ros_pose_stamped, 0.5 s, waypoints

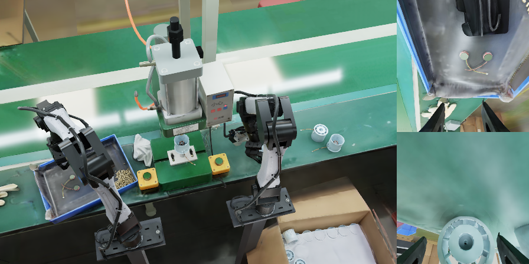R 209 -304 31, -26 -31 -91, 80 -60 -2, 84. L 291 413 122, -8 23 -97, -95 -31 1, 42. Camera -453 118 1215, 56 -14 -82, -25 -97 0
right_pose: {position: {x: 0.2087, y: -0.3042, z: 0.0308}, orientation: {x: 0.875, y: 0.438, z: -0.191, w: 0.082}}
right_gripper: {position: 0.0840}
left_pose: {position: {x: 0.2913, y: 0.4133, z: 0.1216}, orientation: {x: -0.802, y: 0.584, z: 0.102, w: 0.071}}
left_gripper: {position: 0.0418}

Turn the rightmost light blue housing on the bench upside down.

right_pose: {position: {x: 0.2064, y: -0.3120, z: 0.0309}, orientation: {x: 0.873, y: 0.436, z: -0.200, w: 0.091}}
right_gripper: {position: 0.0839}
left_pose: {position: {x: 0.2913, y: 0.4134, z: 0.1215}, orientation: {x: -0.802, y: 0.584, z: 0.101, w: 0.071}}
